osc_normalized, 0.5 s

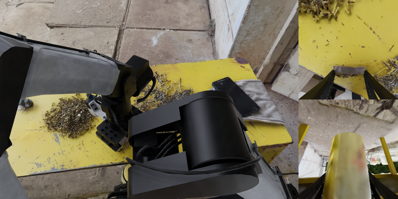R 146 22 -98, 70 12 -71, -18 98 -1, 83. L 222 40 14, 2 -1 -100, 65 -76 2, 66. Camera -80 24 556, 61 -10 -79, -16 -99 0

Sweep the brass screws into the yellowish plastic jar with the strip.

[0.002, -0.008, 0.001, -0.001, -0.004, -0.011, -0.45, -0.061, -0.054, -0.004, 0.007, 0.008, 0.003, -0.15]
